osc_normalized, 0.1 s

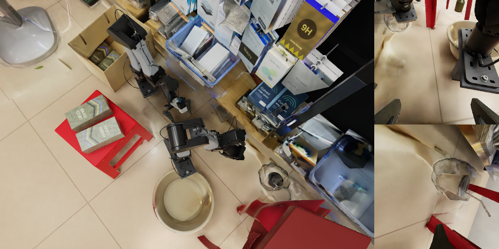R 270 -369 162, 46 -57 -68, 45 -51 74, 0. L 88 -73 205, 8 -87 -48, -98 -15 11, 91. Camera -43 -405 1304, 12 25 -96, 90 -43 0

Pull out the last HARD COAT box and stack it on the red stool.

[0.000, 0.002, -0.003, 0.000, 0.000, 0.000, 1.00, 0.066, -0.006, -0.054, 0.020, -0.010, 0.115, -0.99]
